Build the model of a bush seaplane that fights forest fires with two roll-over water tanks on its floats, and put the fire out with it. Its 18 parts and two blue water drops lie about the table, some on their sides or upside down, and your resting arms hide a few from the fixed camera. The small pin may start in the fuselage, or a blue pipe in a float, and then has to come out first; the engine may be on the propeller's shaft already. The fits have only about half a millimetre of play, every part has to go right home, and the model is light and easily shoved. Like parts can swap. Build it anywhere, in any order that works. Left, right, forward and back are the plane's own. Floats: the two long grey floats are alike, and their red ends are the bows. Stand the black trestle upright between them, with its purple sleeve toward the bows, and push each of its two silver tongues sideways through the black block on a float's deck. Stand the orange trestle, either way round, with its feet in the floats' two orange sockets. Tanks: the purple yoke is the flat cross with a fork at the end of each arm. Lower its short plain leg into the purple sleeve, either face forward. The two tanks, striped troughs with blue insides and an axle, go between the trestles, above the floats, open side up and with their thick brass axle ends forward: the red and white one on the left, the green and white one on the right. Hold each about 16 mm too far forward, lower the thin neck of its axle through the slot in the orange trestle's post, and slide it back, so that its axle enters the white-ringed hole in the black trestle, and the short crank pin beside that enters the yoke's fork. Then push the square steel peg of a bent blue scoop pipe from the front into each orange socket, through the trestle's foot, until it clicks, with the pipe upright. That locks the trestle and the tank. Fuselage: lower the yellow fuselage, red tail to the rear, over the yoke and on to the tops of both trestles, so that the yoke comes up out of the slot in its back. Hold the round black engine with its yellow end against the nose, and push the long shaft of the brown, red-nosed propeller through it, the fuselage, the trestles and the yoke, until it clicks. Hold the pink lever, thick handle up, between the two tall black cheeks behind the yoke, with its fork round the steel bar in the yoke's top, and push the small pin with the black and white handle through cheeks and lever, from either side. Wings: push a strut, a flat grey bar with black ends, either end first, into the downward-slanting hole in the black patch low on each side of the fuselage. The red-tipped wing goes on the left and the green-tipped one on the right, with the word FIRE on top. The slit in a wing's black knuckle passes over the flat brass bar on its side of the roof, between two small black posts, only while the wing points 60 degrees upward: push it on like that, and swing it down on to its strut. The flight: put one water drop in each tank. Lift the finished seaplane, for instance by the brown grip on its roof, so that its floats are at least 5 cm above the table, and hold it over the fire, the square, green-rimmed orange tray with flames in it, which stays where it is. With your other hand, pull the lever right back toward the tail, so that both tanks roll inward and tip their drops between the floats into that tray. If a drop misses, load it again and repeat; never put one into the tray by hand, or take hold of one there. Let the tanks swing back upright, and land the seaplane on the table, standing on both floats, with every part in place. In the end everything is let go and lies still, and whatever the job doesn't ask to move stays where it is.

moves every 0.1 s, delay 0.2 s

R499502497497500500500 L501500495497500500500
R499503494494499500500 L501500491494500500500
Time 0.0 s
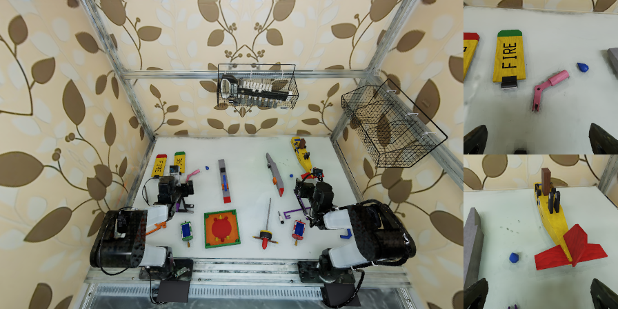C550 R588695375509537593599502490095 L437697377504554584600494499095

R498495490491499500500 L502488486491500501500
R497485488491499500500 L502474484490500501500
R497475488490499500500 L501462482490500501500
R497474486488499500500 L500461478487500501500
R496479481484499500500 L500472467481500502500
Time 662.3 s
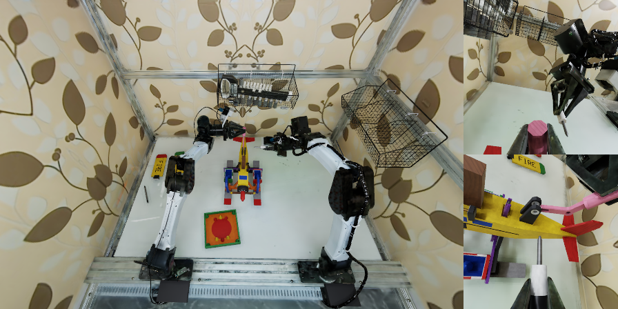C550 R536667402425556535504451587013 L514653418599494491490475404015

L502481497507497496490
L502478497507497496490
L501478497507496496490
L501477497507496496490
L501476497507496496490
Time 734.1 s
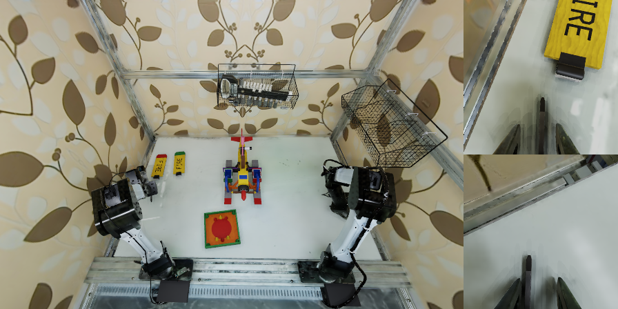C550 R630715338551578464449495414032 L391713376480580556595502530032

R498502513508501503500 L504509493497501497500
R498502513508501503500 L504509493497501497500
R498502513508501503500 L504509493497501497500
R498502513508501503500 L504509494497501497500
R498501512507501502500 L504508495497501498500
R498501511506500502500 L503506496
R498501511506500502500 L502503497
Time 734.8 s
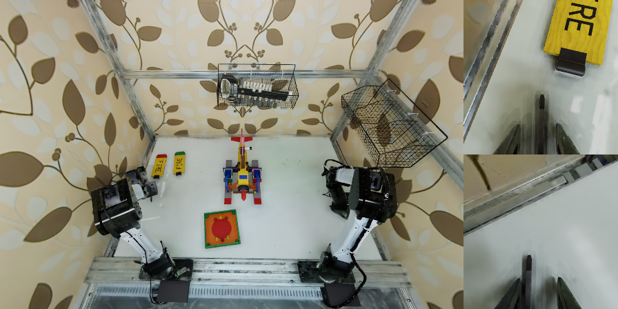C550 R630715338550579465448495415032 L392715375482582555595501530032

R498501511506500502500 L501502498
R498501511506500501500 L501502498
R498501511506500501500 L501502498
R499501511506501502500 L501503498
R499502512507501502500 L501503498
R498502513507501502500 L502504497
R498502514507500502500 L502505497499500499500
R498502514508501502500 L503505496
R498502514508501502500 L503506496498500498500
R498502515508501502500 L503506495
R498502514507501502500 L503506495
R498502513507501502500 L503506495
R498502513507501502500 L503506495
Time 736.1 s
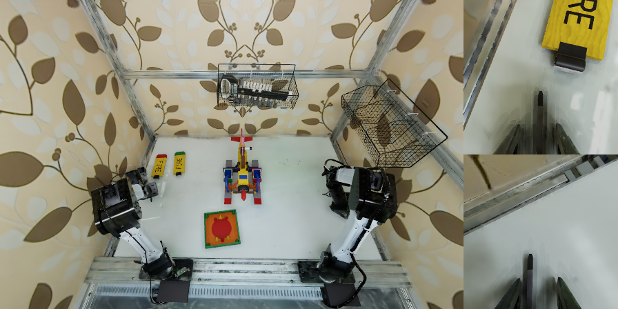C550 R630715339550580466448496415032 L392715375483582554596500529032

R498502513507501502500 L503506495
R498502513507500502500 L503506495
R498502513507501502500 L503506495
R498502513507501502500 L503506495
R498502512507501502500 L503506495
R498502513507500502500 L503506495
R498502513507500502500 L503506495
R498502512507500502500 L503506495
R498502512506501501500 L503506495
R498502511506501501500 L503506495
R499502511506501501500 L503506495497500498500
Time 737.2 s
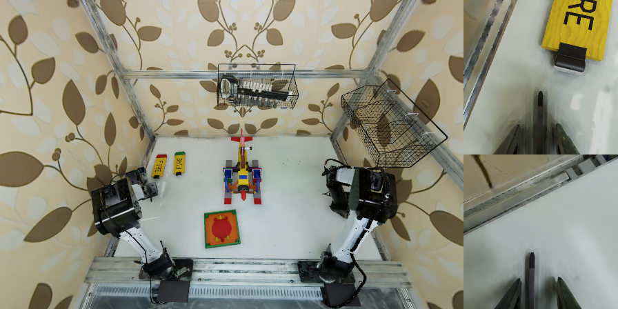C550 R630715339549580467448496415032 L392715375483582555596500529032

R499502510506501501500 L503506495497500498500
R499502511506501501500 L503506495497500498500
R499502511506501501500 L503506495497500498500
R499502511506501501500 L503506495497500498500
R499502511506501501500 L503506495497500499500
R499502511506501501500 L503505496
R499502510506501501500 L502505496
R499502510505501501500 L502505496
R499502508504501501500 L502505497
R499502505 L502505497
R499502503 L502505496
R499502502 L502505496
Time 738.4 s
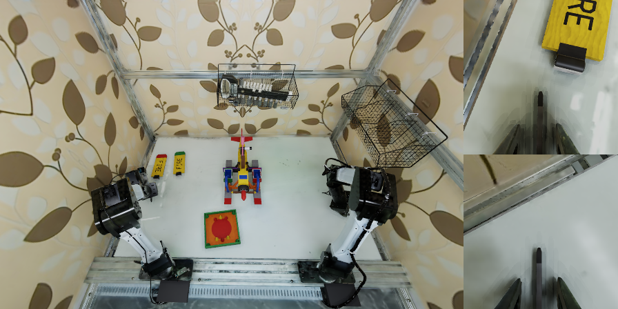C550 R630715341549582469448499415032 L392715375483582555596500529032

R499502502 L502505496
R499502502 L502505496
R499502502 L502505496
R499502502 L502505496
R499502502 L502505496
R499502502 L502505496
R499502502 L502505496
R499502502 L502505496
R499502502501500500468 L502505496498500499469
R499502501501500501468 L502505496498500499469
R497500496498500502487 L505503497498501499487
R497498490496500502500 L506502497
R496495492498499500500 L505498498498501501500
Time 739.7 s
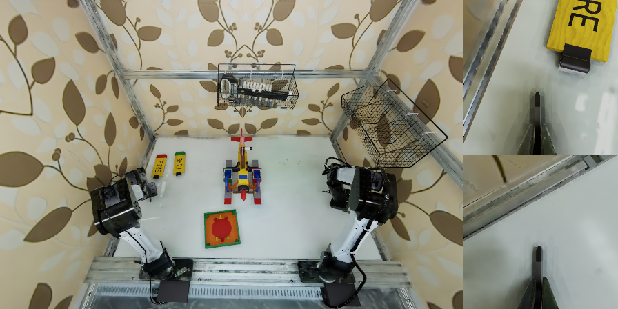C550 R631715344550583473447504415005 L391715375482582555595501530004

R496492492500498499500 L504493499497501503500
R496489494505497495496 L502490498496500508497
R496488495509496492496 L500487497495499514497
R497486495513495489496 L499485496494499520497
R501484496516495486496 L497483496493499525497
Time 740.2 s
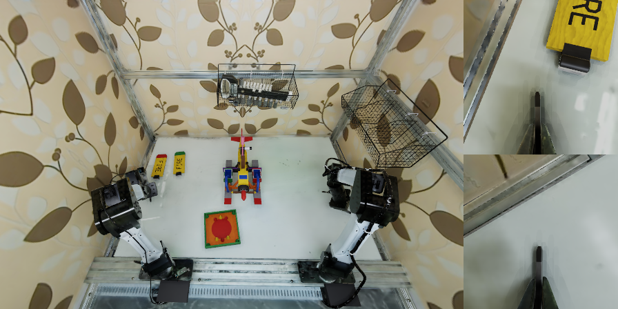C550 R629715345550585481448511415005 L391715374479582553595505530004

R503484496518495484496 L496481496493499527497
R505483498519496482496 L494480497494498529497
R507485499519496481496 L493479498495498530497
R508485500519497480496 L491479499497498530497
R509486499520498480496 L490480500497498530497
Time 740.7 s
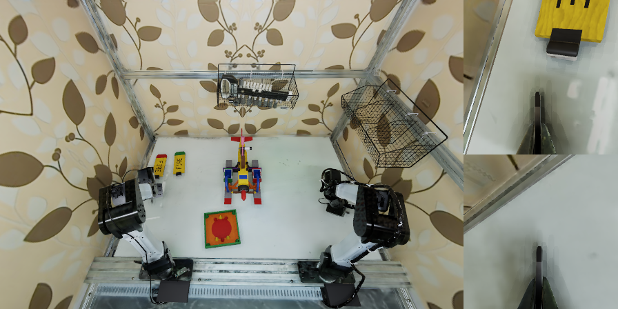C550 R626713344557582504455535418005 L394714372461581544592530526004

R508486499520498480496 L490481502498498531497
R508487498519499481496 L490482504499498529497
R508487498517500482496 L492484504500498527497
R509486499512502485496 L492484504502497520497
R510487497508503487496 L493485504502497515497
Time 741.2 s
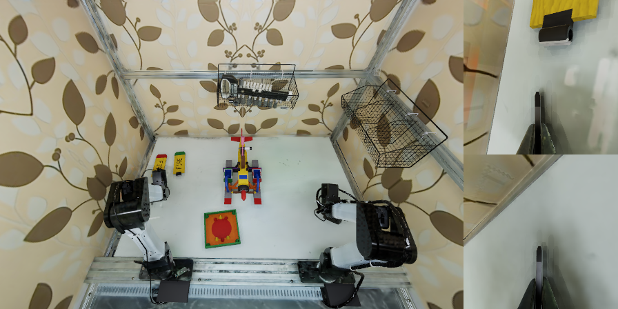C550 R624715343566569529467562428005 L395714370438568538578560518004

R509489494504503489496 L495486504502498511497
R508494488500503490496 L496488505503499509497
R507495487498503491496 L497488505503499508497
R508494488497504492496 L496488505504499506497
R508494489497504492496 L497487505504499505497
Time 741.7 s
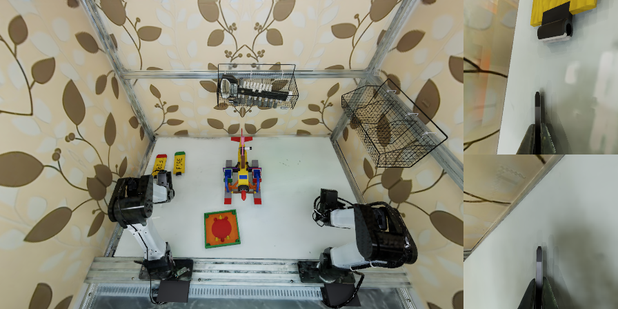C550 R624714344568563537471570434005 L394714370431563537571568516004

R508495488496504492496 L497487506504499505497
R508495488496504492496 L498488506504499504497
R508496487495504492496 L497487506504499504497
R508496486495504493496 L497487506505498504497
R508497486495504493496 L498487506505499504497
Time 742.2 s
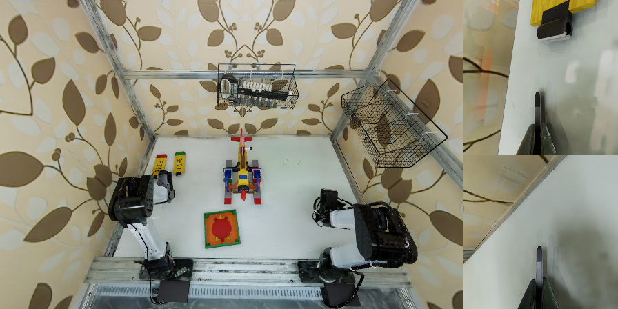C550 R624713345569562538472571435005 L394714370431562536570569516004

R508497486495505493496 L498488506505499504497
R508497486495505493496 L497488506504498504497
R508497486495505493496 L497487506504499504497
R508497486495505493496 L497487506504499504497
R508497486495505493496 L498487506504499504497
R507497487495504493496 L498487507504499504497
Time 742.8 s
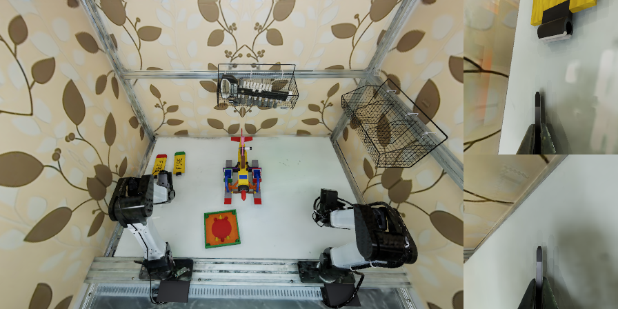C550 R624713345569562538472571435004 L394714369430562536570569516004

R505498488496503495496 L498487507504499504497
R504499491497502496496 L497487506505499504497
R503498494498502497496 L498487506505499504497
R503498496498501497496 L498487506505499504497
R503498496499501497496 L498487507504499504497
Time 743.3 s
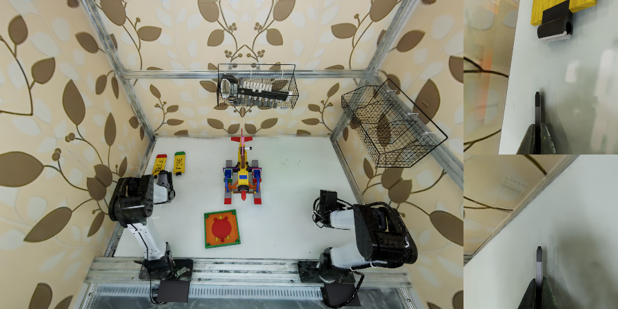C550 R625713343572560534473570434004 L394714369430562536570569516004

R503498496 L497487506504498504497
R503498497 L497487507504498504497
R503497498 L497487507504498504497
R503496498 L498487507504499504497
R503496499 L497487507505499504497
